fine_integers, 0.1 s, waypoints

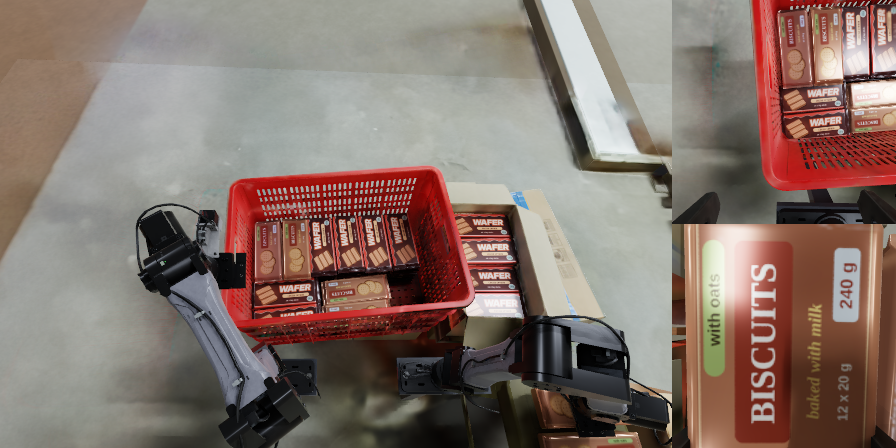R -65 -516 527, -1 -36 -93, -100 -4 2, 77. L 182 288 764, 37 0 -93, 2 -100 1, 91. Camera -104 46 1480, 48 0 -88, -1 -100 0
-6511,-51625,52721,20612,-19687,3558,7654,18162,28810,76442,30832,296,5943,9094

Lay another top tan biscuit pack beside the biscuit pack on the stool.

-6907,-51387,51450,20878,-19535,2901,7090,18129,28730,76357,30803,311,5786,9200
